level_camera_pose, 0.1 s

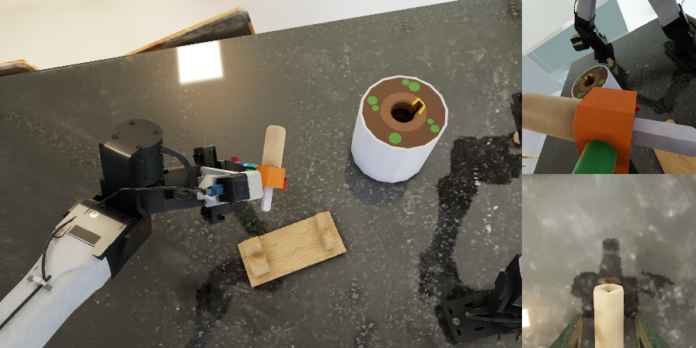R 465 818 407, 33 94 2, 2 1 -100, 46. L -46 583 240, 91 33 26, 9 45 -89, 13. Camera 844, -8 92 38, 100 8 0
R616705352533594502502501400046 L489646310591533526509545411013

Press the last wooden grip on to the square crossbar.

R617706352534594502503501400045 L489646310591533526509545411000
